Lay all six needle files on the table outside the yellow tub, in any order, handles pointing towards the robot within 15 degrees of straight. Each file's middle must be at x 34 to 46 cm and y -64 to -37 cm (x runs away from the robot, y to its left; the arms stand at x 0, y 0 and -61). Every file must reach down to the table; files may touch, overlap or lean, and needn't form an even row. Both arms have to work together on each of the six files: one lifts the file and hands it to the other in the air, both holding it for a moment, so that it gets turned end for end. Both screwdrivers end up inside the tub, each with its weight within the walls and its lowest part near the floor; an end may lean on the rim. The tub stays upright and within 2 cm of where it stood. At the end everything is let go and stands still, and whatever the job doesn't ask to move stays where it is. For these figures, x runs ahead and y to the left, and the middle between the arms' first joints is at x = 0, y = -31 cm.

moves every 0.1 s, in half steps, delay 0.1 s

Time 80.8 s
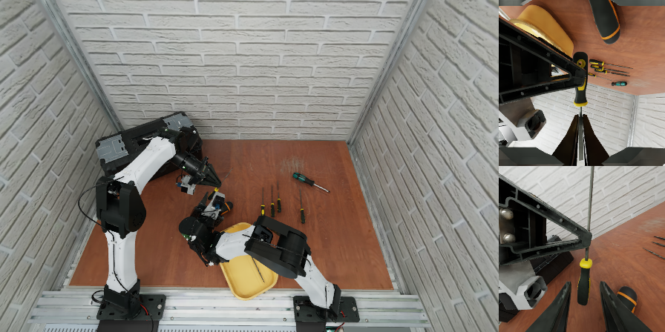C552 R468687360510508599588546488029 L477675360578558474510529595007

R500500500500500500482
R500500500499500497486
R500500500499500497486
R500500500499500497486
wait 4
L500502500500500500514
L500502500500500500512
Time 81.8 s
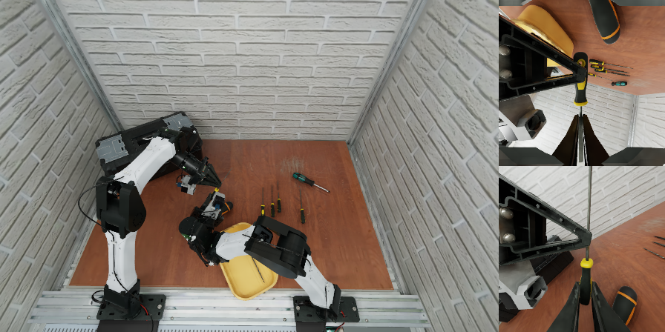C552 R468687360510508599588546488015 L477675360578558474510529595008

L500502500500500500510
hold
R499494502
R499496502
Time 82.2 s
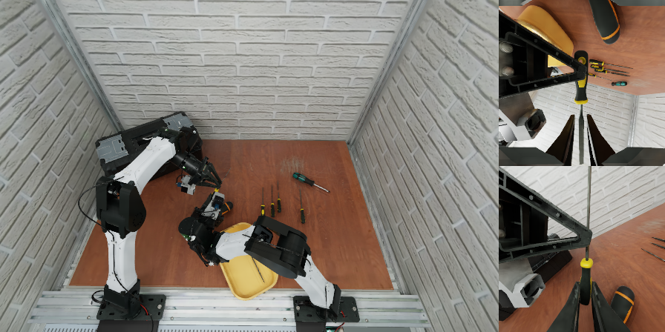C552 R469688360510508599589543488015 L477675360577558474510529595018

R511504497 L488494500499502502500
R523514493 L476488497498504503500
R550524484495498504490 L477488495500506507500
R569524480489496503490 L483492494502506508500
R591500475467488503490 L491500492502506508500
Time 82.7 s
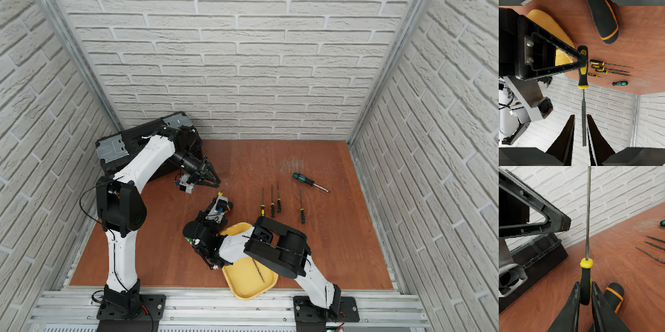C552 R472692359510509599590541487015 L476674360577558473512528595018

R605468476452484505490 L498504492502506508500
R613456474437482503490 L502508489504506509500
R622476470427480497490 L505510489505508510500
R629518463416476483490 L510516480508512514500
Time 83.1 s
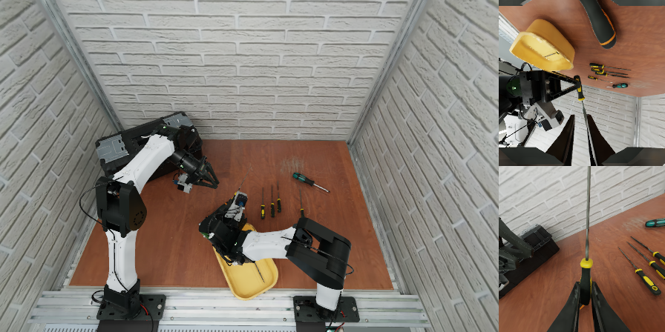C552 R487689355504526597592538486015 L474674360574562473513527595018

R635546455410472474490 L514520474512516519500
R638556457408470473490 L521532463517522529500
R638556457407466475490 L524540454524528536500
R640560469408464478490 L535546437534538547500
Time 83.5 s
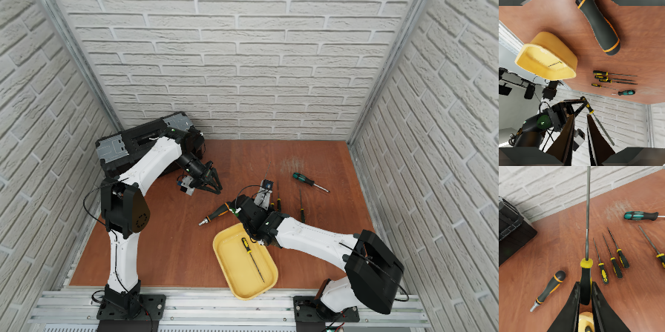C552 R508688354500559581595526482015 L477678356566569469518525595018

R633556480410462481490 L542548425544546554500
R626556494415458489490 L547540418555552556500
R620562504418456491490 L544538419560554554500
R590580500432458495490 L539534426564552552500
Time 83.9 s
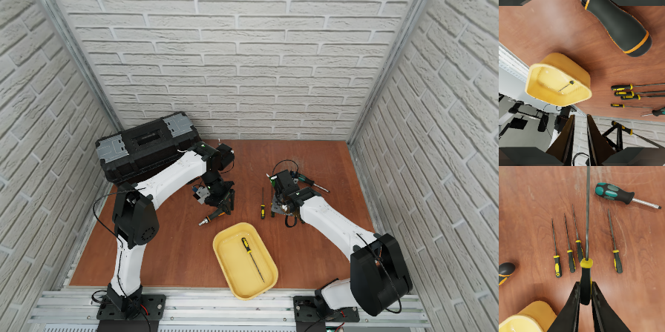C552 R538699355504590543598504482015 L488689339533589468542517589018

R558588494448462500490 L537532433566552549500
R518574486469470504490 L547528440569552544500
R498558492486480508490 L557522446571552537500
R492542497497488508490 L566534454565546529500
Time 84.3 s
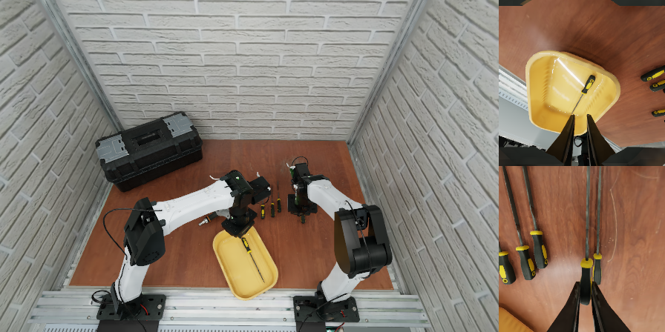C552 R550714355503599517600498494015 L497696322504599488568506573018

R493538500500494507490 L573554463554538522500
R493532503501498506490 L554564485538522514500
R495528504503500507490 L536560499525510506500
R496520502503500507490 L512542510515502502500
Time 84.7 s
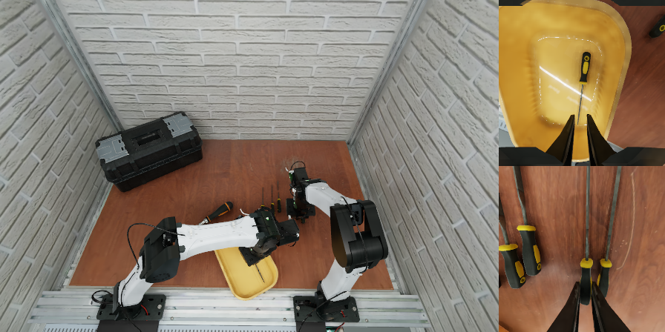C552 R549720355502599515600498499015 L507704311492599509583502555018

R494516501 L495532516510498504500
R494510501 L493522512507498504500
R496506500 L495514511505498503500
R498504496 L497510512506498501500
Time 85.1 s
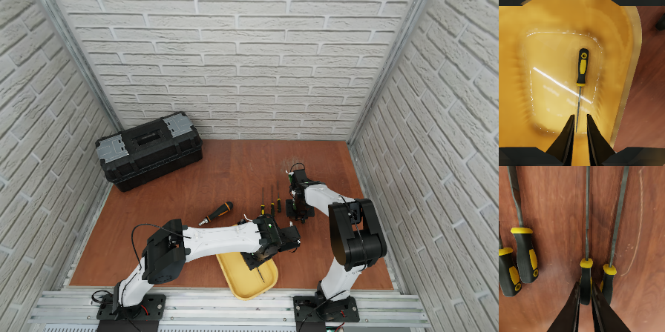C552 R549722355501599517600499499015 L508710310491599512584501554018

R498504496 L497508512506498501500
R497502493 L495508511505498503500
R497502493 L495504511505498503500
R499502494 L496504510505498503500
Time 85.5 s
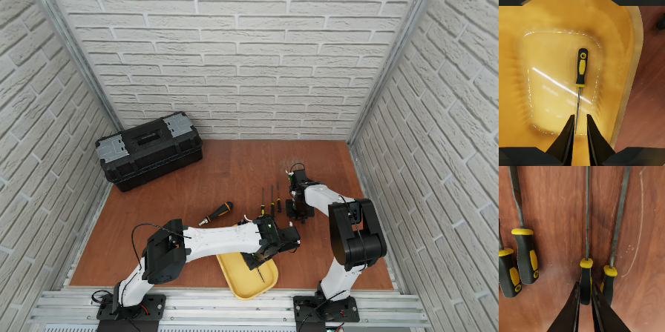C552 R548723355501598517600499499015 L508710311492599513584500554018

L497502508
L497502505
hold
hold
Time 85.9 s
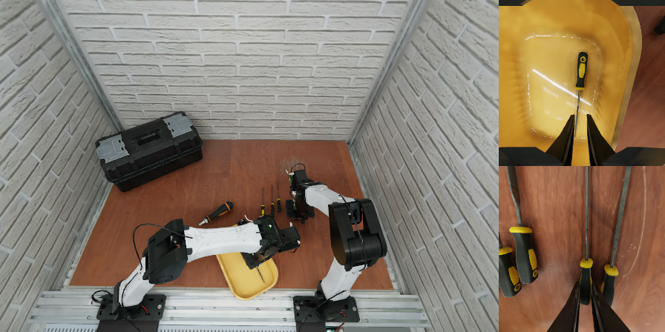C552 R548723355500599517600500499015 L508711311490599514584500554018

hold
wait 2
R501498498500500500514 L500512504500516500500
R501496498500500500509 L501524510498530499500
R501496498500500500507 L498534511498524499500
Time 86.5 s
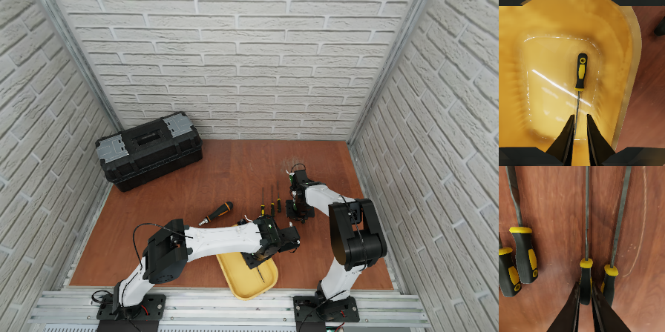C552 R548723355500599516600501499020 L507712312490598515585501553018

R499494502 L498530511499514497500
R499494502 L505522508500508496500
R499494502 L505520503500506496500
R499476502 L505518503
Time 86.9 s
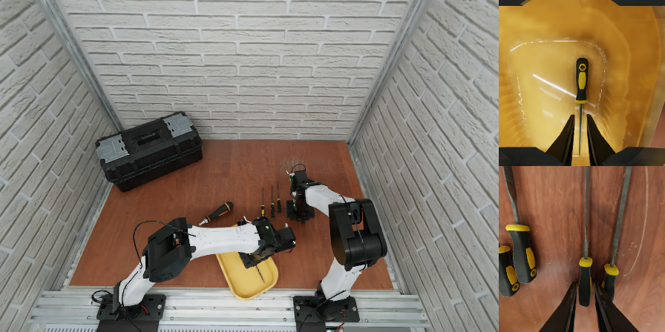C552 R549723355500599516600501499024 L505717313490598514588502548018

R499458502 L501520503
R500428504 L499518502500504500500
R498402511 L497516501
R497420512 L499510502
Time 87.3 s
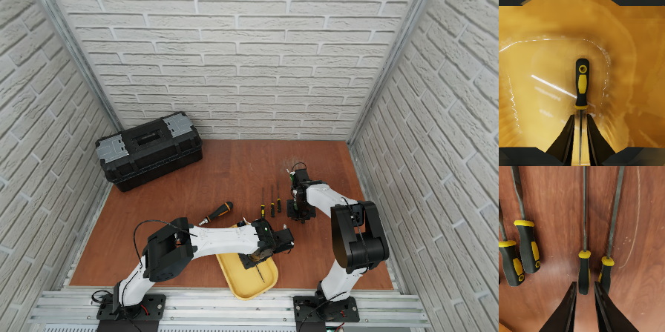C552 R549718354500599515600501499024 L505720313490598515588502548018

R499452502 L499508502
R501484491 L501504503
R503494492 L502504501
R500492500 L500504500
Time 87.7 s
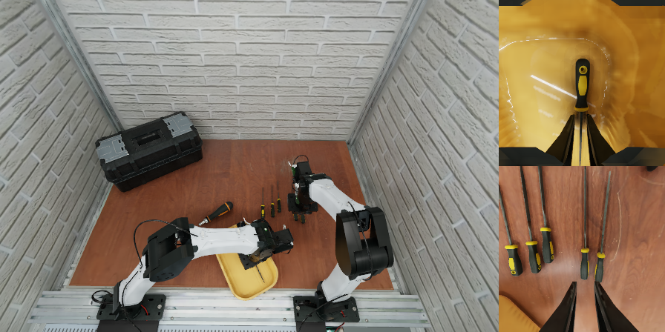C552 R548711355499599517600501499024 L505721314490598515588501548018

R498492503
R499492506
R497492508
R499494506
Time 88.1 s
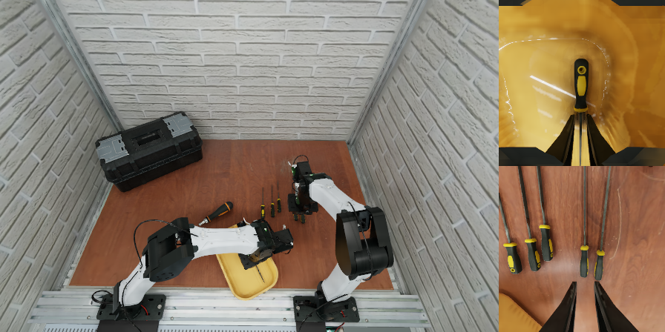C552 R549711354500599516600501499024 L505721314491598515589501547018

R500498504
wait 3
L500504500
L499508502
L500508500
L499508502
L500508500
L500508500
L499506502
L500508500
L499508502
L499506502
R500500500500500500516 L500508500499498502482
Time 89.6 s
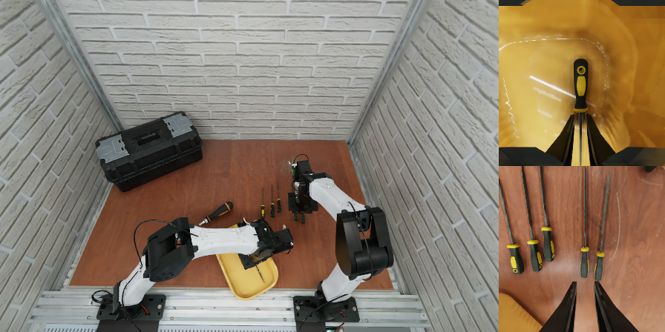C552 R548710355499599517600501499024 L505721314491598515589501546018

R500500500500500500516 L500508500499498502482
R500500500500500500510 L498508499499498502494
L498506499
L498506499
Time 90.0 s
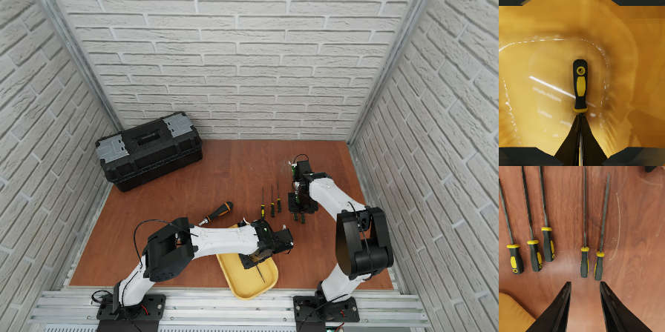C552 R548710355499599517600501499039 L505721314491598515589501546003

L498506499
R498500499 L490490496497500505498
R498498499 L481476493496500510498
R497498498503502499500 L475446487493498512498
R497498498 L471416482492498514498
R497496498 L486374484485492502498
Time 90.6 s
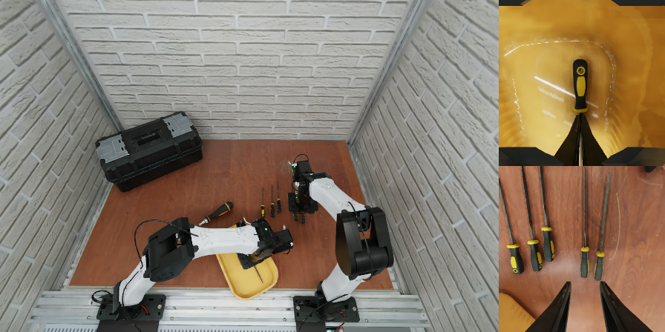C552 R548710355499599517600501499039 L503720313487598514589506546003

R492496497 L497344486479484489498
R490494496504502500500 L495350511461464471498
R489492495506502501500 L487366532449448456498
R485488493509504501500 L470384552441438451498
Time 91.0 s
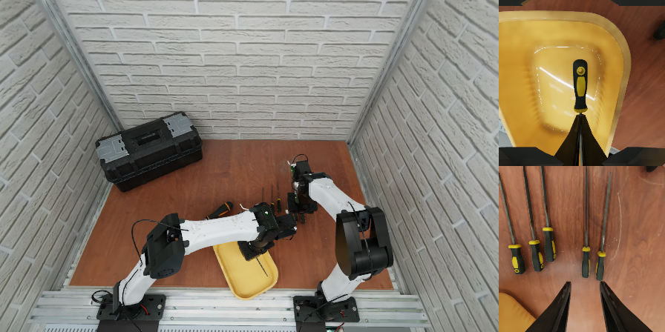C552 R548710355499599517600501498039 L505707314489599505586507550003

R484486492511504502500 L470390559441434447498
R477482488515506502500 L475388555443438443498
R475482484515506502500 L479384553446440440498
R459474479524510503500 L474380557448440437498
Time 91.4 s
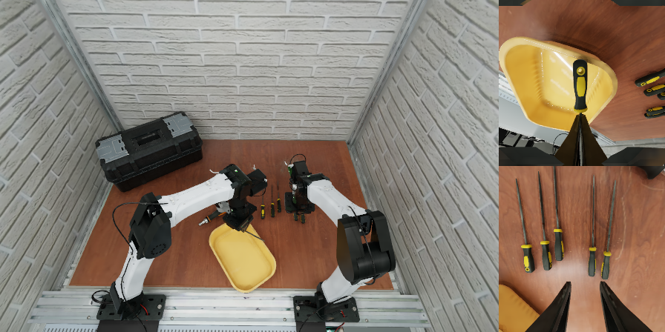C552 R544708355497598522600503498039 L496698331515596476560510579003

R448466477530514505500 L470374564450440433498
R420448469547520508500 L461370570454440434498
R401432469558526513500 L457370572457440433498
R383424472570532516500 L461378565464448440498
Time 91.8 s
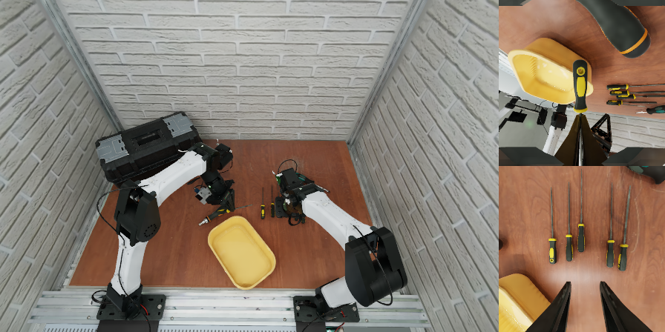C552 R535703351495594532600506498039 L488691345544583466536519591003

R379422483575540519500 L467388557470454446498
R382434497579548521500 L477406540481466459498
R386440509581552525500 L484426530486476470498
R387454522585554527500 L498438511490486478498
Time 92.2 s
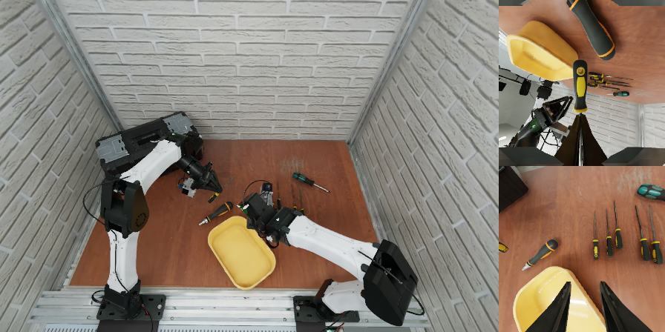C552 R510692343489579560599515498039 L477683359570566472514526595003

R381454532588552529500 L507446500495492482498
R373448541594550535500 L514452490495496485498
R366442544597546537500 L514454490496498488498
R381444551592542538500 L513456491496498488498
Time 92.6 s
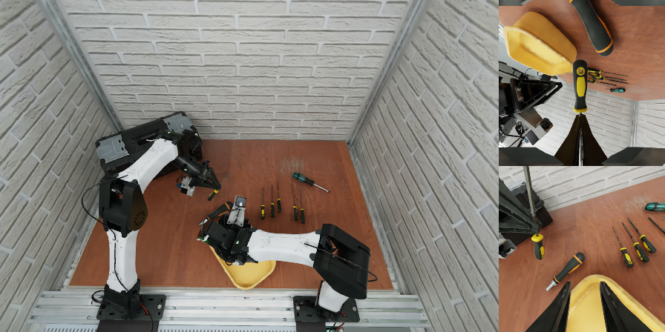C552 R485692344496549587596525490039 L476680361574562473510528595003

R396446557585540537500 L511456490497498489498
R444446567562532529500 L510462492499498490498
R480446570542526524500 L507470493500500493498
R507446561526520519500 L503474495
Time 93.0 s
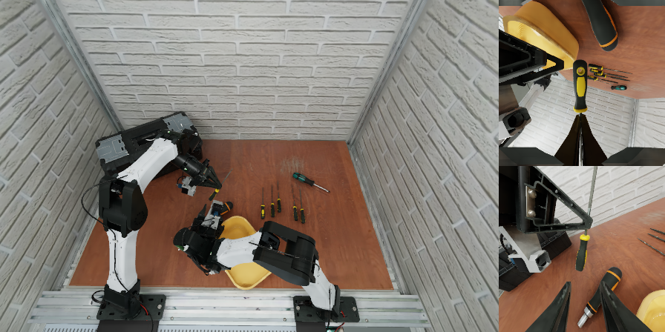C552 R467692352502517598592539491039 L477678360576559473510531595003

R518456554518516513500 L502478497
R514476530510510506500 L499486497
R509492513506506501500 L499490497
L498492499
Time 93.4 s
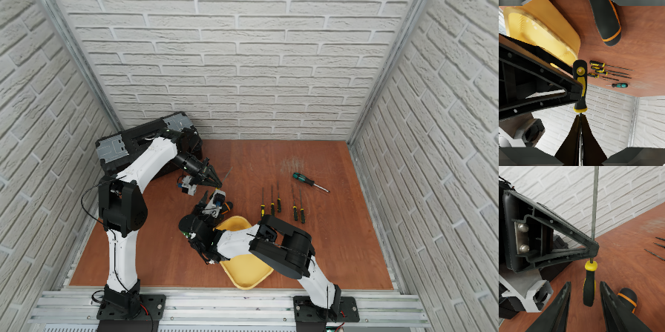C552 R468686361508510599588546489039 L477676360577557472511531595003

R504502498 L498496499
R504504498
R504504498
R506506499 L499504502
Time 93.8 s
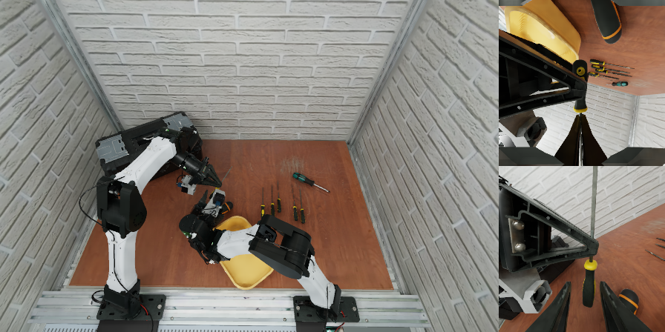C552 R468685361508509599588546489039 L477675360577557473511530595003

R505504496 L499504502
R504502498 L500504500
R504502498
R502502497
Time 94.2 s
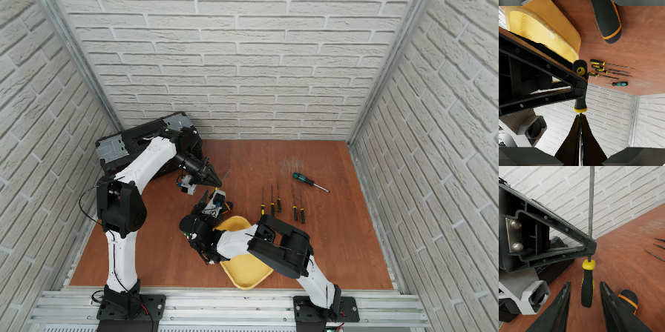C552 R469685361509508599588546488039 L477675360577557473511530595003

R501504498 L499504502
R501504498
R499504497
R499504497
R501504498
R501504498
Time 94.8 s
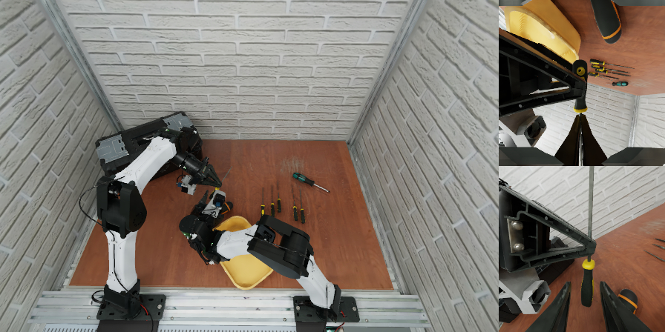C552 R469685361509508599588546488039 L477675360577557473511530595003

R503504499
hold
hold
hold
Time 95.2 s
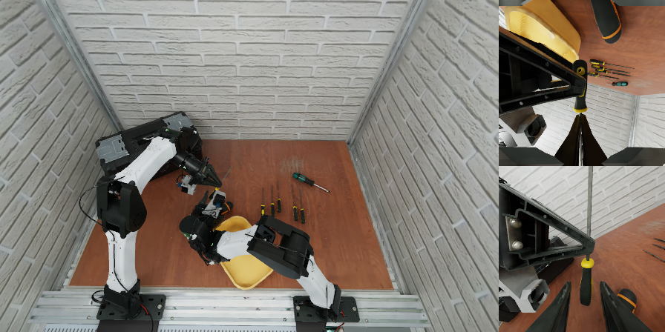C552 R469686360509508599588546488039 L477675360577557473511530595003

hold
hold
R499500502500500500460
R499500502500500500460
R499500502500500500483
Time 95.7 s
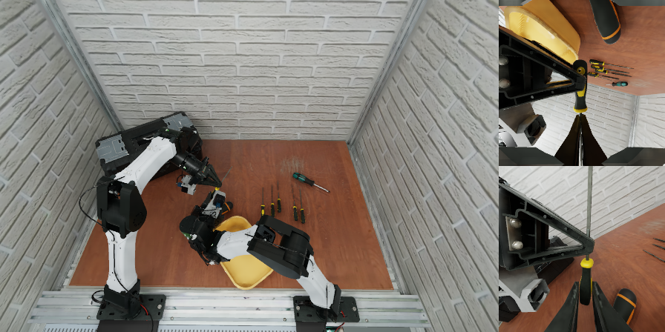C552 R469686360509508599588546488017 L477675360577558473511529595003

R499500502500500500486
R499500502500500500486
R499500502500500500486
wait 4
L500502500500500500540
L500502500500500500540
L500502500500500500540
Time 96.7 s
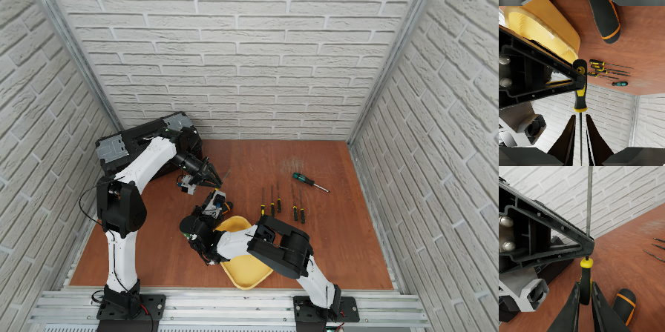C552 R469686360509508599588545488015 L477675360577558473511529595028

R499496502 L500502500500500500516
R499494502 L500500500500500500508
R500494500 L501500498
R500494500
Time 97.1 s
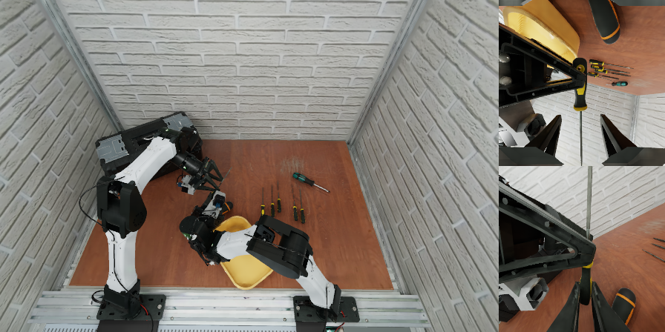C552 R469686360509508599588545488015 L477675360577558473511529595056

R500494500
R512502496 L486494496502504501500
R524508492 L474488493503508502500
R551518482494498499490 L469496497526528504500
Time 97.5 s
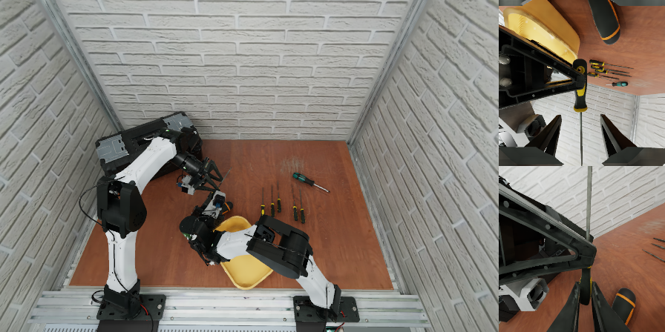C552 R469687360509508599589545488015 L477675360577558473512529595056

R573520475487496499490 L468504506549546505500
R591498467465488499490 L476524501561562508500
R601478464450484501490 L482544491564570512500
R610478460434480496490 L485552486564576514500
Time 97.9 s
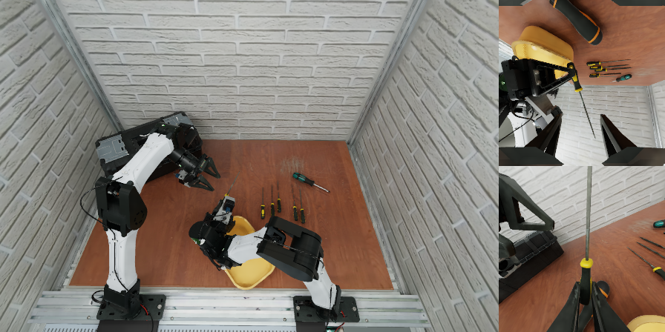C552 R479691356506518598592538487015 L473674361571565474531505595056

R616502455425478488490 L491550485564578514500
R620540448416474476490 L493548481561582515500
R625562444410472470490 L489546484560584514500
R629570449409470469490 L488536490561588512500
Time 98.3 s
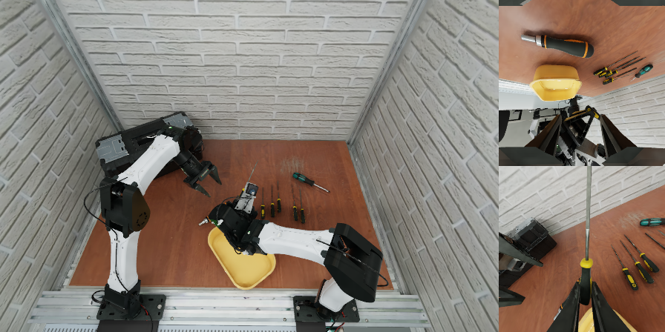C552 R496683354498546589593534485015 L472681358556577471563482575056

R630568451409470472490 L486530496561590512500
R627570464410466474490 L485524498558592513500
R620566474411464480490 L486522500558592513500
R615568490415460485490 L485520502555594513500
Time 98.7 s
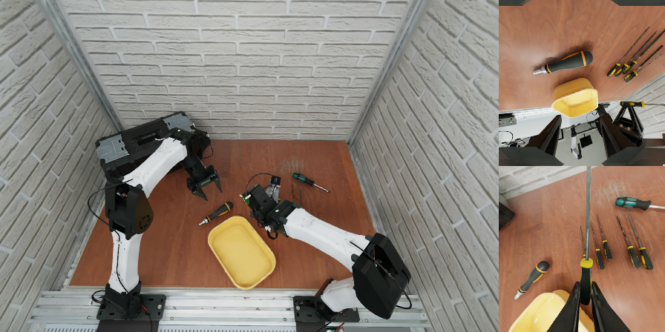C552 R516692352501576566597516481015 L471685356542586472586472542056

R610576501416458487490 L484516507555594513500
R581596494430460491490 L485506512555596513500
R555602487444464495490 L488502516557596514500
R518586478467470500490 L492500521558596513500
